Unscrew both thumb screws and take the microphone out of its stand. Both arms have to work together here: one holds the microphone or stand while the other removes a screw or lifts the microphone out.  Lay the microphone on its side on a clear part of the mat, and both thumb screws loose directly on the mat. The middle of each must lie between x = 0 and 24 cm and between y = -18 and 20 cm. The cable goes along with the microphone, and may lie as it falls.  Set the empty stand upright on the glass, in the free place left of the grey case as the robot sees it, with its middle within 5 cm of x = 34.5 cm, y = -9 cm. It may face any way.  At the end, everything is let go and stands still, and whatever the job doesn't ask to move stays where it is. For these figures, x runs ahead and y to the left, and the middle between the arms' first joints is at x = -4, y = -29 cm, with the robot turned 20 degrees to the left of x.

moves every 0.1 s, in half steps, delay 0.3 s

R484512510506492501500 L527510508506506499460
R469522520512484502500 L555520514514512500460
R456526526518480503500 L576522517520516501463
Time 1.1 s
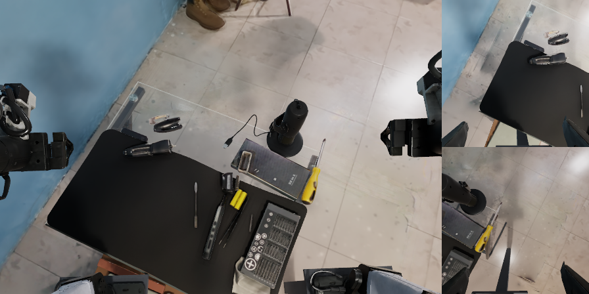C566 R589639314500587549600497505092 L412641306499588547600499504092

R460508512518482503500 L554506506518510501481
R456504510520480505500 L552504505518508499491
R453506518523476505500 L557508512520508499500
R442514522523472507500 L573516514522512499500
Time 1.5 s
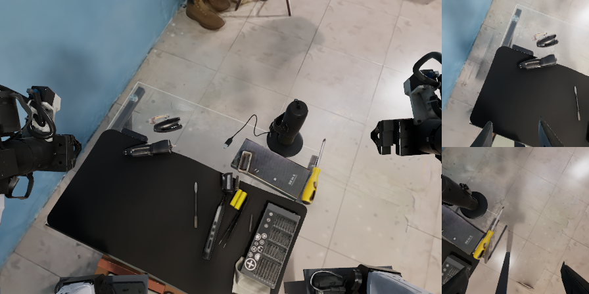C566 R587645318499586551600497508092 L420646309503586551600499496043

R454508512515478506500 L549510507516506498500
R454508512515476506500 L548510507516506498500
R451506517521474507500 L555510514521508497500
R441512520523472507500 L570514516523512497500
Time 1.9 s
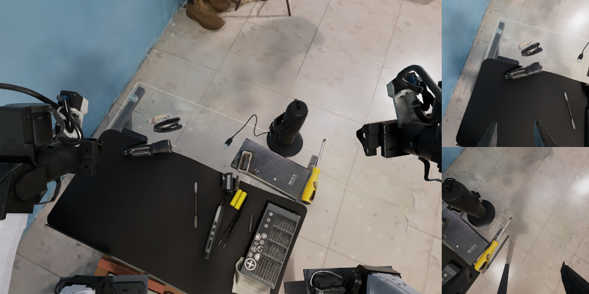C566 R581649322492580559598497518092 L432649312510580559599499485034

R452506509517476507500 L548510507516506498500
R452506509515476508500 L545510509516506498500
R449504517521474509500 L553508514521508495500
R441510520523472511500 L568512516523512495500
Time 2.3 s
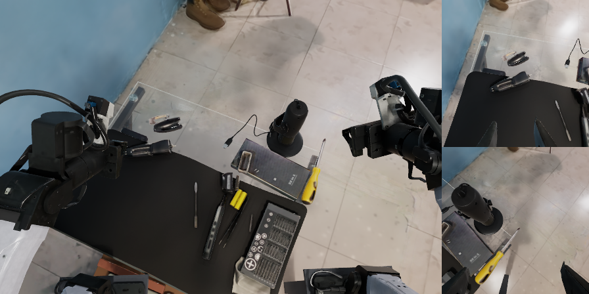C566 R575654326484575564596497528092 L443653315516574565597499477034

R452506507515476510500 L548510507515508496500
R452506507515476510500 L547510509515508496500
R447504517519474511500 L556510516519510495500
R439514518518470513500 L572518516521514493500
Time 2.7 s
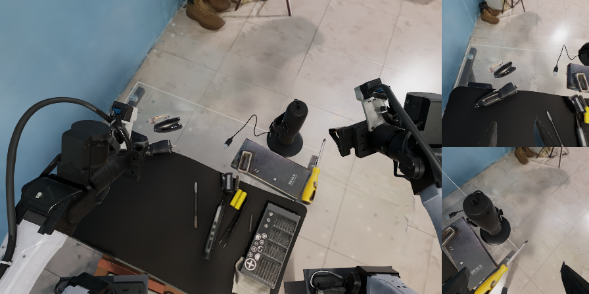C566 R569658330475569568593498537092 L453657317523567570595499469034

R450512509513476510500 L549520511513508496500
R450518511510474512500 L549524511508508497500
R447520517512472512500 L558520516515510494500
R441526520512470514500 L574524519517514492500
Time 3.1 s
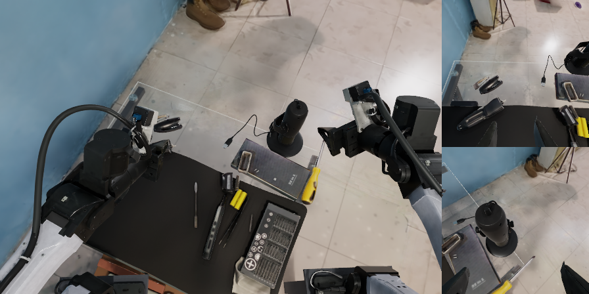C566 R563661333465561571589498546092 L464659320532558575592499461034

R450522509507476511500 L549526511508510497500
R466510499503482508500 L551526511508510497500
R476496497503488505500 L563520515515514492500
R482492497505490505500 L579528515517518492500
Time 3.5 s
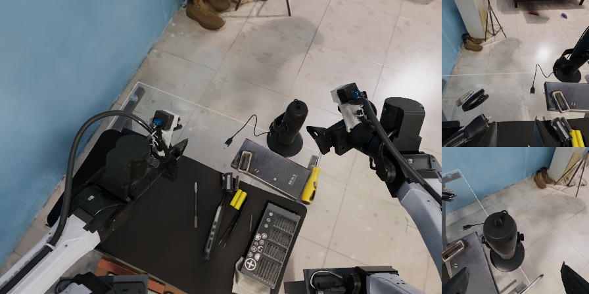C566 R557665337455554571584499554092 L474663323540550577589499454034

R484492498504492503500 L554530506508514497500
R486494498504492503500 L556528506508514497500
R486494498504492503500 L567518512515516492500
R488494498502494502500 L585528512517522492500
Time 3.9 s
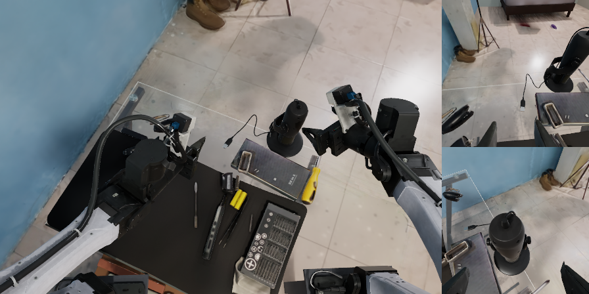C566 R555666337452553569582500557092 L484667326547541578586498449034

R492498499 L560534503508518499500
R496498499 L560532503508518499500
L572518508515520492500
L587526511516524490500
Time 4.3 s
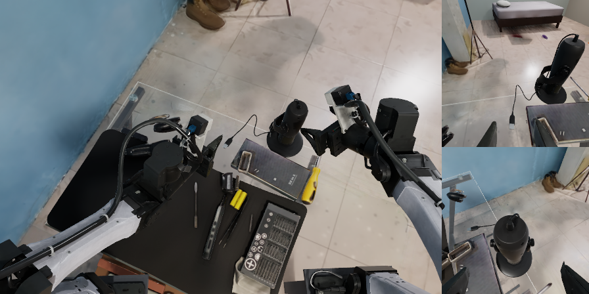C566 R554666337449552569581501559092 L495670329554532577582498443034

L566522505511520495500
L570510508513520492500
L583490514520522485500
L593498515518524484500
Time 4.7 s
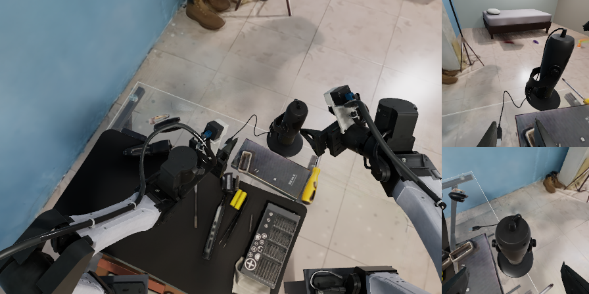C566 R554666337448552568580501560092 L504677331562527574577498436034

L574504509513520492500
L564496507513518492500
L559484509516516488500
L559486509514516488500
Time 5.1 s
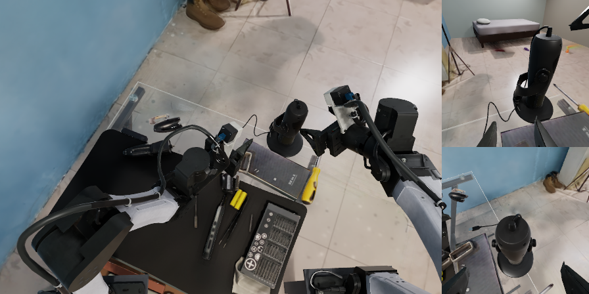C566 R554666337448552568580501560092 L514681333569518570571498430034

L552494503511514492500
L546492503509512493500
L540486502509512493500
L538482503509510491500
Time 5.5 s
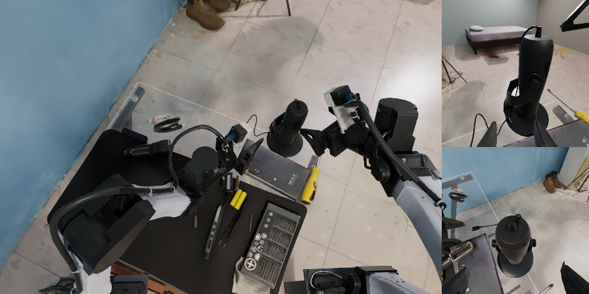C566 R554666337448552568580501560092 L521683335574512566567498426034

L536482503509510491500
L536486501509510493500
L535488499509510493500
L531484498509508493500
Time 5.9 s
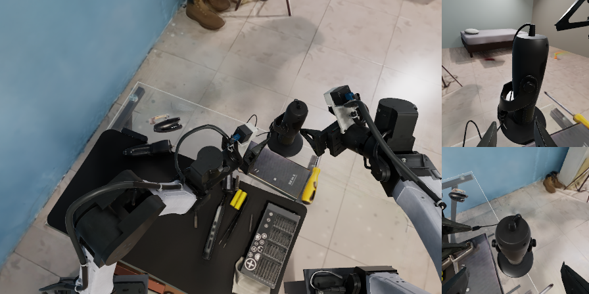C566 R554666337448552568580501560092 L525684336576509564564498424034

L525484497507506495500
L520480499507506495500
L518478499507504495500
L518480501507504495500
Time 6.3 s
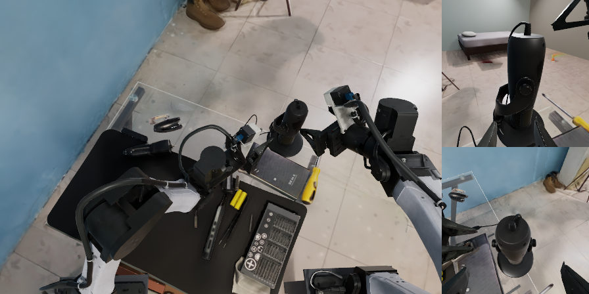C566 R554666337448552568580501560092 L527685336578507563563498422034

L518480501507504495500
L514486498505504497500
L508494497
L504498499
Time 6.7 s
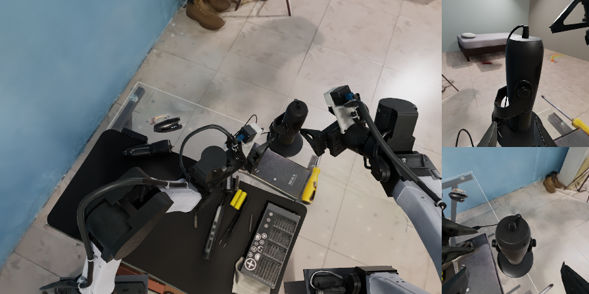C566 R554666337448552568580501560092 L528684337578506562562498422034

hold
hold
hold
hold
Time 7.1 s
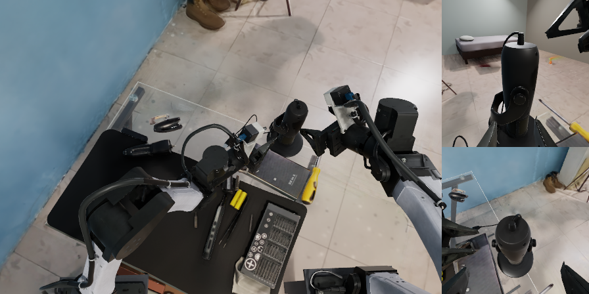C566 R554665337448552568580501560092 L530683336579504561561499421034

hold
R486512514 L512500504
R472526526500502500500 L525500510502502498500
R469532534 L521502507538502528500
R477534531498506500500 L508506503573500557500
R484530528498506500500 L500504500602498579500
R486526526498506502500 L500504500616498589500
R488524527498506502500 L500504500624498595500
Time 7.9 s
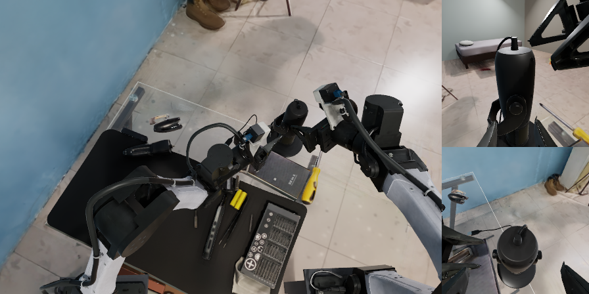C566 R549668341448551568579499561092 L533682337580502560560509420034

R488520527498506502500 L500504500628498597500
R486516528 L500504500629496599500
R486514530 L500502500629496599500
R491508521 L500504502593498572500
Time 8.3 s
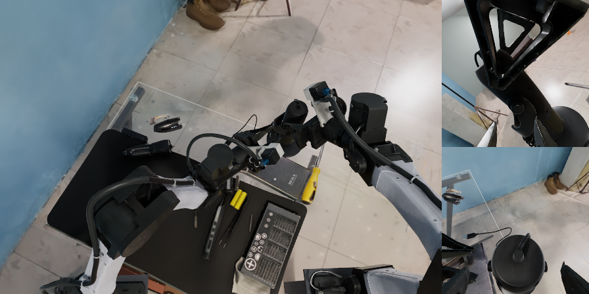C566 R545673345448552568579500561092 L533682337580502560542571443034

R498504512 L498504502593498572500
R503498507 L497504504600496577500
R503496507 L505504509578498560500
R501496506 L510504514547498537500
